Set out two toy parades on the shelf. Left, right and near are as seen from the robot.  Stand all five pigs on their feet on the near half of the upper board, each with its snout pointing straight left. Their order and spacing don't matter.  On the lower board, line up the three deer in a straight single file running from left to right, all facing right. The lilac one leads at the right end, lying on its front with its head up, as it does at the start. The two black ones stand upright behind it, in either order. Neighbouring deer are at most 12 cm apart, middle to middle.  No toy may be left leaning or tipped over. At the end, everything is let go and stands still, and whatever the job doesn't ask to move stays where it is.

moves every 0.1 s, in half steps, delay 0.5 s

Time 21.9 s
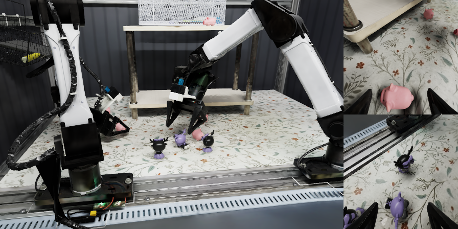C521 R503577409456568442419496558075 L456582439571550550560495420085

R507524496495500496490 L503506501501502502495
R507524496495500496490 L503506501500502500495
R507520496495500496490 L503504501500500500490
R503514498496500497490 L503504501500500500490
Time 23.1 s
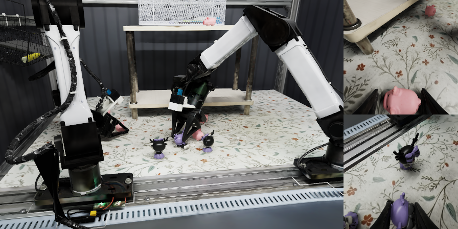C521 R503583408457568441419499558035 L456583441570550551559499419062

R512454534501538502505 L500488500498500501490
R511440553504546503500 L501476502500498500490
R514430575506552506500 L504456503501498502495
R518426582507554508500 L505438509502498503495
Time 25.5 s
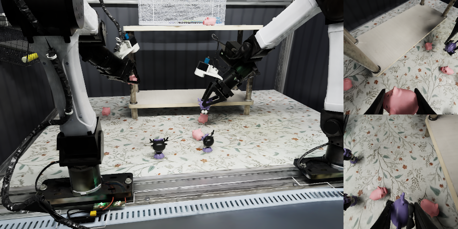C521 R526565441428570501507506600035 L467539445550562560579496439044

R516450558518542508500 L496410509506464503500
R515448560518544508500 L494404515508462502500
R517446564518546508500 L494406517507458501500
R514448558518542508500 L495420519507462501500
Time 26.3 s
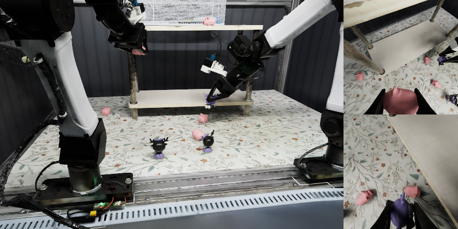C521 R532564449436572525541505591035 L473516446533565568591496460044

R517444564521550509500 L494424547518454499500
R510442556522542511500 L495434541516460500500
R512442559522544511500 L499434551520458498500
R514440567522550511500 L495436557522454499500
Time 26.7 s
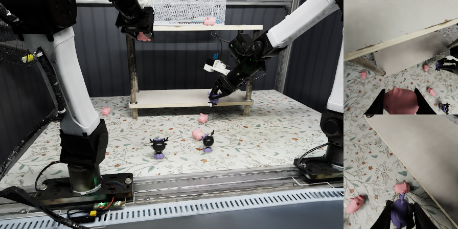C521 R537564455445574538560503580035 L478505449522565573596497473044

R511442560522540511500 L493442550522460499500
R509442566522542511500 L498446558525462500500
R508442573522546511500 L496446566525458500500
R505440571522542511500 L495444562527464499500
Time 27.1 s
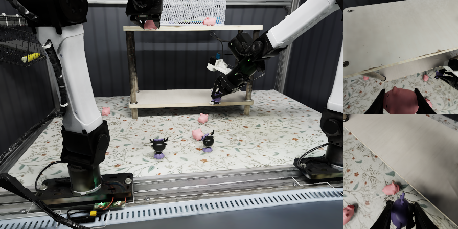C521 R539564458453575547572502569035 L480499454513563576599497485044

R506444577524546510500 L501456568523470501500
R509448578524548510500 L496464564521474500500
R507448570521542509500 L497458557521480500500
R508454573522538511500 L494470542518484499500
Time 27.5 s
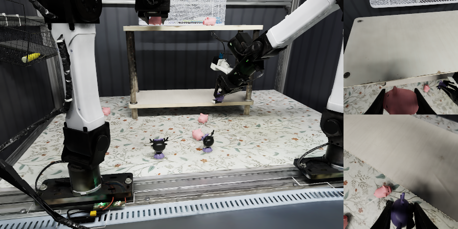C521 R543564462463576554583500555035 L484495463502559581600499499044

R508456573522534511500 L490474528515486498500
R507460571521530509500 L489470526517488497500
R503462567523524508500 L489470526517488497500
R502460561524518510500 L489472525518488499500
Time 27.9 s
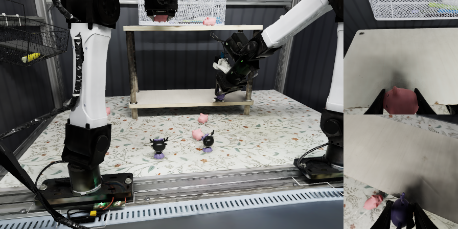C521 R545565468475576561592498539035 L487494473495556583600499507044

R501462552523514508500 L487468521520488498500
R502468545521512509500 L486470519520488498500
R499474539518510508500 L484476516517490497500
R500480537517510506500 L484484513515490498500
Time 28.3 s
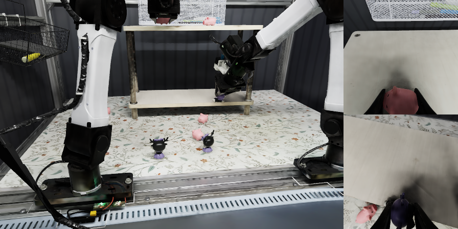C521 R546567473482576563595498530035 L488497475494557582600500508044

R502484533517510506500 L483482511515490498500
R502490529515510506500 L482486505513490499500
R505490525514510504500 L480486502510490501500
R505490522511510503500 L481486499507490501500
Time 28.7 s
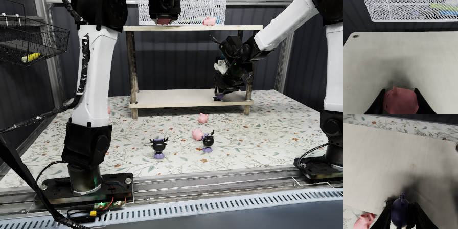C521 R546567475482574565596498528035 L488497476493556583600500508044

R506490519511510503500 L481486499507492501500
R508490518511508503500 L479486500507492501500
R508490518511508503500 L479486500507490501500
R508490518510508501500 L481486499505492502500
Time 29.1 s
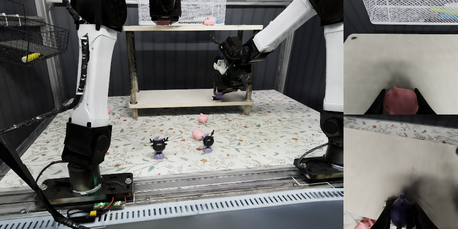C521 R545567477481572567596499528035 L489497478494553585600498509044

R507490517508508502500 L483486498505492502500
R505490513505506502500 L485486497505494502500
R505490509505504502500 L489488497505494502500
R501490506 L492488498
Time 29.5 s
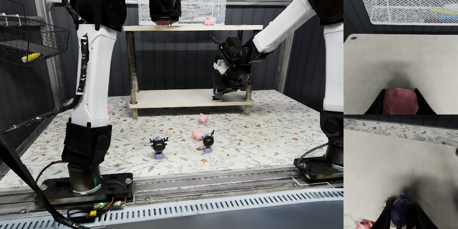C521 R545567477481571568596499528035 L489497478494552585600498509044

R498490505 L497488499
R497490504 L497488499
R497490502 L500488500
R497492502 L500488500
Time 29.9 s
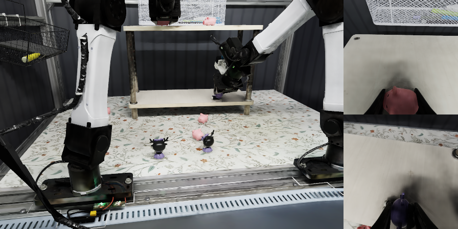C521 R546567479483569570597499525035 L487497478491552585599499511044

R497492502 L502490499
R497492502 L503490501
R497494502 L503492501
R497494499 L501494502
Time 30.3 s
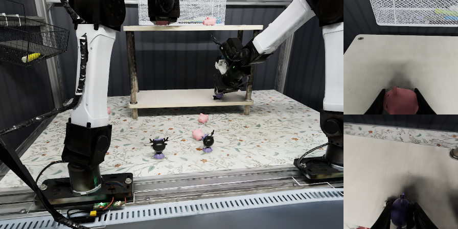C521 R546567479484569571597499524035 L486497477489551585599500513044

R497494499 L501496502
R497496499 L501496502
R497496499
R497496499
R497496499
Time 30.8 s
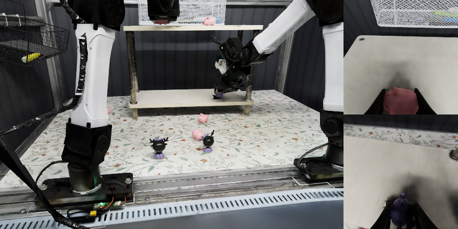C521 R546566479483568571597499524035 L486496477489550586599499513044

R498496501
R498496501
R498496501
R498496501
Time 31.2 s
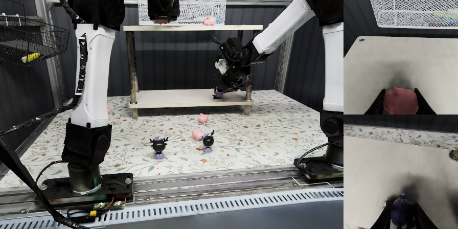C521 R546566479483568571597499524035 L486496477489550586599499513044

R498496501
R497502499 L502506499
R497510499 L501512497
R497510499 L501514497
R499510498 L499516498
R501510497 L501512502497498499514
R501510497 L501512502497498499512
R501508497497500499514 L500510500497498499519
R502508499497500499512 L498508501497498502512
R502504499497500499525 L500498500497500502507
R501502497497500499518 L499488498
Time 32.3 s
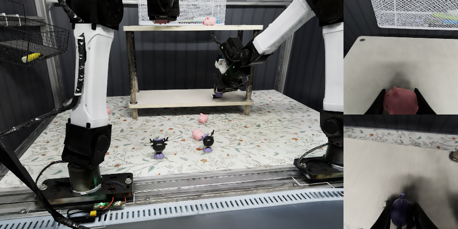C521 R546566480483567572597499524035 L486496477490549587599498513048

R500496496499502498510 L496478493
R502490495500504500500 L495480487495500503500
R503480489503508501500 L489494472490500506500
R503470480505512502500 L480502456488500507500
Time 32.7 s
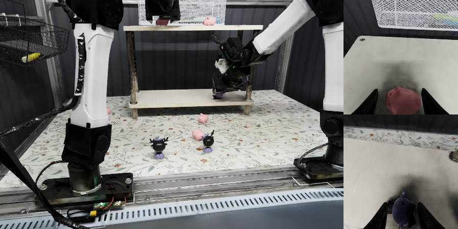C521 R546566480483567572597499524059 L486494477490548587599497513067

R503468464507518501500 L467512436485500506500
R504472450507522501500 L455510420489502504500
R507484450506522499500 L455516422489502504500
R510500451505526497500 L455532431486504503500
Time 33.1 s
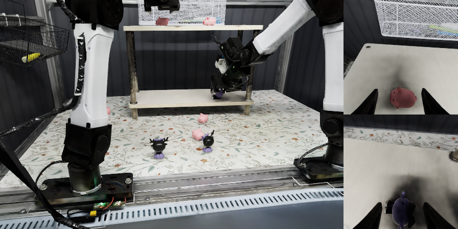C521 R546566480483567572597500523064 L485487475491546588599495513067

R509510454503528498500 L453550444480506502500
R506516453503530498500 L450570447474508503500
R510508469503524498500 L472558465479510503500
R501518470503528496505 L474560466479512503500
